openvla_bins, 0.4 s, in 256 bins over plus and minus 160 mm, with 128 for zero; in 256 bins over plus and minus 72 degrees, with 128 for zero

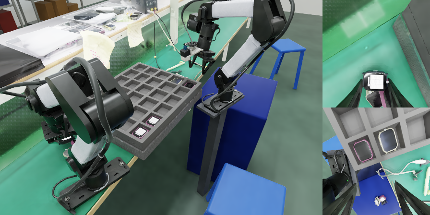R 161 -175 965, -18 85 49, -58 -50 64, 77. L -327 103 742, -16 52 84, 88 -31 36, 51. Camera 581, 0 -78 -62

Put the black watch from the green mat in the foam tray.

166 104 172 122 154 171 216 186 78 93 127 169 160 111
